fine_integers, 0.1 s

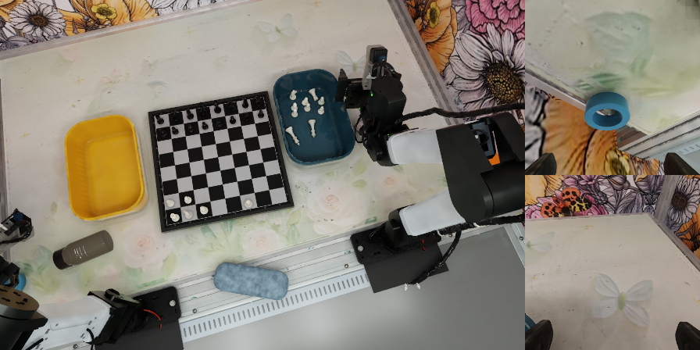R 388 -342 91, 92 -23 -33, -23 -97 4, 92. L 151 535 73, -21 16 -96, -72 -69 4, 76. Camera -3 14 792, 28 -8 -96, -27 -96 0
38839,-34208,9113,24225,-2479,17146,9220,15069,53464,7315,-28018,11986,3930,7588

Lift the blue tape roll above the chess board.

38841,-34208,9118,24224,-2480,17149,9220,14803,54144,6494,-27396,12567,3880,7560
